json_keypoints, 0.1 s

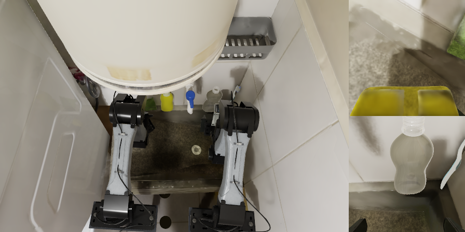R 431 -158 138, 87 4 -48, 5 -100 1, 84. L 427 182 15, 61 17 -77, 51 -83 21, 73. Camera -42 4 1097, 44 1 -90, 6 -100 1
{"right": {"points": [326.5, -162.5, 196.5, 429.1, -106.4, 138.1, 433.8, -209.9, 138.9]}, "left": {"points": [354.3, 161.8, 107.8, 450.9, 143.8, 24.9, 403.9, 221.0, 5.0]}}

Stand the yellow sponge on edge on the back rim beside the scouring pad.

{"right": {"points": [326.4, -162.2, 196.3, 429.2, -106.1, 138.1, 433.9, -209.9, 139.0]}, "left": {"points": [347.9, 183.1, 108.2, 448.1, 159.5, 32.5, 418.6, 241.5, 19.2]}}
